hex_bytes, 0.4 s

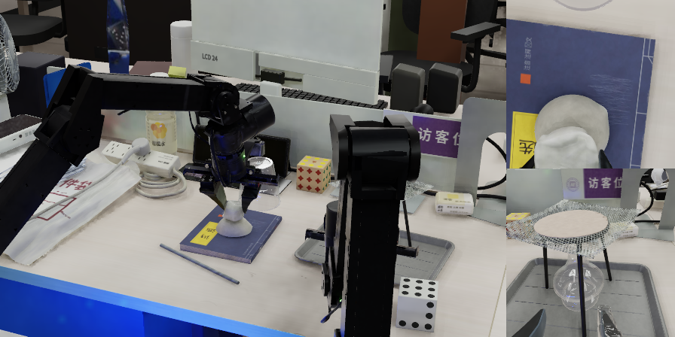R 185 586 1139, 32 14 94, 94 2 -33, 35. L -33 638 1324, 8 94 32, 97 0 -26, 35. Camera 699, 0 39 92, 100 0 0

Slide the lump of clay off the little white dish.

80080080080080080097262D8A77658507FB7249F9
